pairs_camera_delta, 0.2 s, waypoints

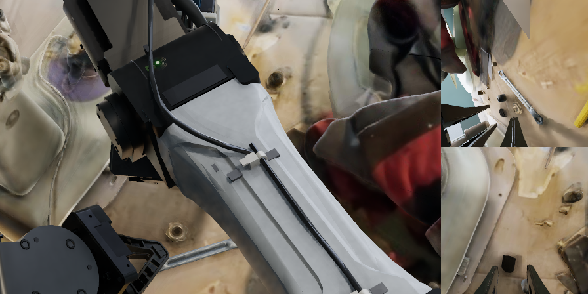R -24 1 833, 3 11 99, 100 7 -4, 32. L -52 83 801, 63 -19 76, -48 66 57, 0. Camera 808, 0 -37 -93

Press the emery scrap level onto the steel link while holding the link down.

R: position x=-3 y=+2 z=+1 rotation rx=-0.1 ry=+0.0 rz=+0.0 grip=-1 | L: position x=+0 y=+0 z=+0 rotation rx=+0.0 ry=+0.0 rz=+0.1
